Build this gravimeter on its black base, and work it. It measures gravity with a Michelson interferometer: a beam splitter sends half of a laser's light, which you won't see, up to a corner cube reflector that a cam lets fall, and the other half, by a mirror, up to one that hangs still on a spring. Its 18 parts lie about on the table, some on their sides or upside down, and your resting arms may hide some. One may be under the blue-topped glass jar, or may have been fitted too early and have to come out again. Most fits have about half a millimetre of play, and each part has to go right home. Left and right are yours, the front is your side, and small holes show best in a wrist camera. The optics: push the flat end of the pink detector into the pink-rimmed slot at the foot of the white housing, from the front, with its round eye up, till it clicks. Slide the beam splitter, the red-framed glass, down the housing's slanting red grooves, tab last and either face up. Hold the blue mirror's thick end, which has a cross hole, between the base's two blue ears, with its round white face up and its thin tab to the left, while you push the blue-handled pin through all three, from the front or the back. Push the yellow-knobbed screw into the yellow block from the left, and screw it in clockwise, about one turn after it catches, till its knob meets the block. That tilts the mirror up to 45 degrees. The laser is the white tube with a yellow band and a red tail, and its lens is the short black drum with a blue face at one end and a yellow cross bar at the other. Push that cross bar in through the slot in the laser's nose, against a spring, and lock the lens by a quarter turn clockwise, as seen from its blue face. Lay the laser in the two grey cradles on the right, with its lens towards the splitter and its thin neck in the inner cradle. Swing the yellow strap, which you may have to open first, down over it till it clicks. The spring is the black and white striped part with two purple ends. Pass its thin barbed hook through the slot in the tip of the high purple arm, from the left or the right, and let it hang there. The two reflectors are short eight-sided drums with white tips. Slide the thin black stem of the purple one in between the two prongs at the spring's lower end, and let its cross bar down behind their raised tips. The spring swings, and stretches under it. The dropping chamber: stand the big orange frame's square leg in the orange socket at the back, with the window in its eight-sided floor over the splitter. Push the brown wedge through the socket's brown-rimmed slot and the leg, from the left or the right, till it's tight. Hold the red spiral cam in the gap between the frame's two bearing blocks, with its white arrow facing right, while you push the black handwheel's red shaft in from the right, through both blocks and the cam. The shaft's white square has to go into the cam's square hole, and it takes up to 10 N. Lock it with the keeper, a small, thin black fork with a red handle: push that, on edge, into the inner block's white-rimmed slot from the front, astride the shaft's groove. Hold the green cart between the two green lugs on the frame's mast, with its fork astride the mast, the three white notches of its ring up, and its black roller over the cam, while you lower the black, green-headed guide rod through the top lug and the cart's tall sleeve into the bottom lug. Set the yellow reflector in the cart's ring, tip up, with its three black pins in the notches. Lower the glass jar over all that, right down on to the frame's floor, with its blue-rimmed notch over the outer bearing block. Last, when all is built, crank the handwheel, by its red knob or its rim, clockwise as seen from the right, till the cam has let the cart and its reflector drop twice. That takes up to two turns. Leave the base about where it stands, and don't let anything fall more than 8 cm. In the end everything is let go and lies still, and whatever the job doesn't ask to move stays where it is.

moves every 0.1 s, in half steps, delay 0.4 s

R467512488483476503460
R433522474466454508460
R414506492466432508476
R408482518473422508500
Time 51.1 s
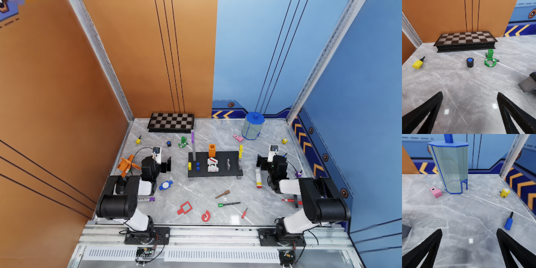C550 R595705381513543590599495488094 L445706384513540591599503484093

R419476549483418508500
R424486562487416508500
R437510578493422507500
R450518589503430507500
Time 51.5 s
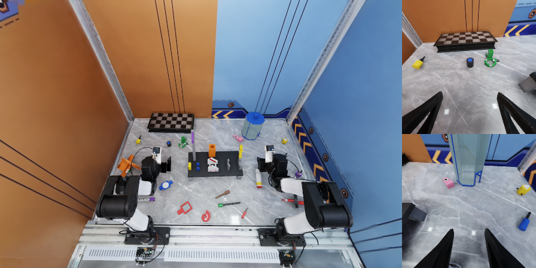C550 R587707380495553585600498508052 L445706384513540591599503484093

R457532596509444504500
R463542601515458503500
R464554579511470502500
R461560561509478501500
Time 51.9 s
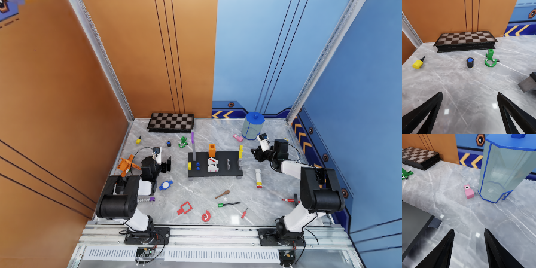C550 R579704395464555575591502542051 L445706384513540591599503484093

R470534533507484500500
R474506521509488501500
R482486512509490501500
R487480513509492501500
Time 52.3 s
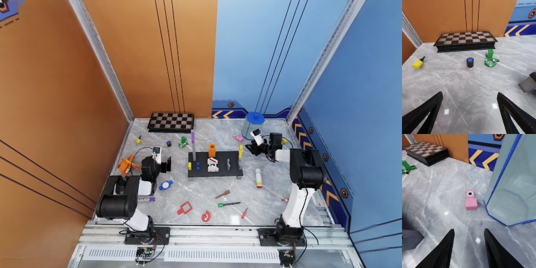C550 R576715409451554568582503557051 L445706384513540591599503484093

R488484511507492500500
R489486509506494502500
R488490507504494501500
R492498502
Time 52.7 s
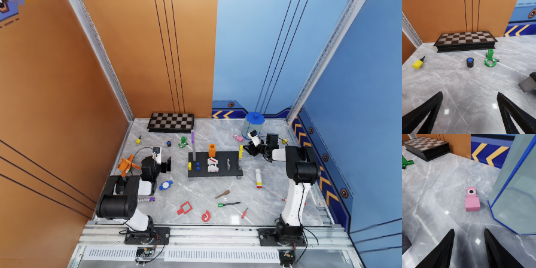C550 R574719411449554567580503560051 L445706384513540591599503484093

R494502498
R498504499
R501506498
R501506498
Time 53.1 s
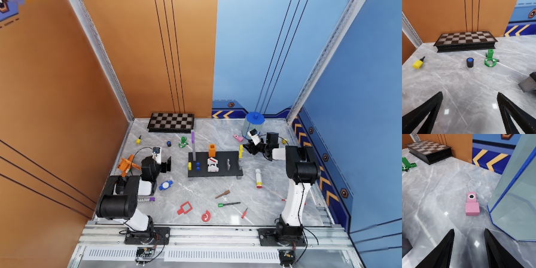C550 R573717413447551567579501562051 L445706384513540591599503484093

R501506498
hold
hold
hold
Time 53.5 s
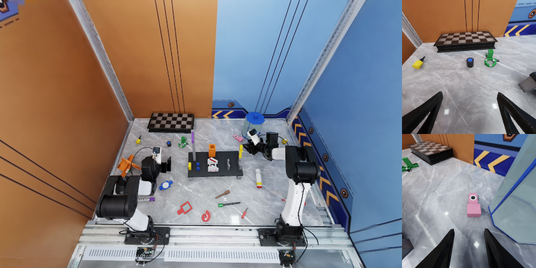C550 R572717413446551567578501562051 L445706384513540591599503484093

hold
R497504508500502500508
R493506517500502500508
R492506523
R492504526
R494502523
R497502522500506500500
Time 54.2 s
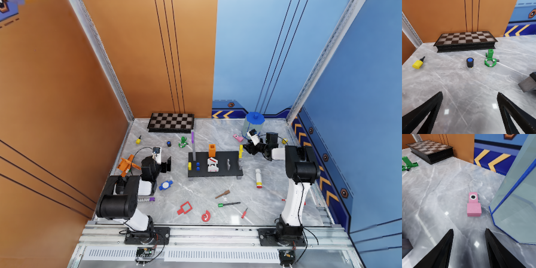C550 R572717413446551567578501563056 L445706384513540591599503484093

R498504521500508500500
R498504521500508500500
R500504522500508500500
R499502523500506500500
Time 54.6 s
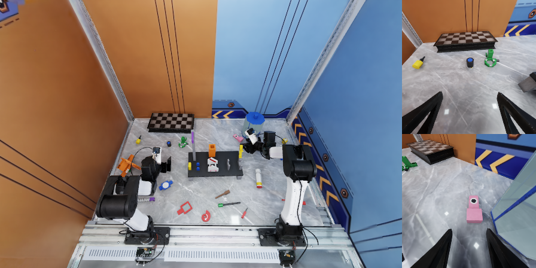C550 R570718416445551566577500564058 L445706384513540591599503484093

R502500523503506499500
R501500520500506500500
R500502517500508500500
R499502519500508500500
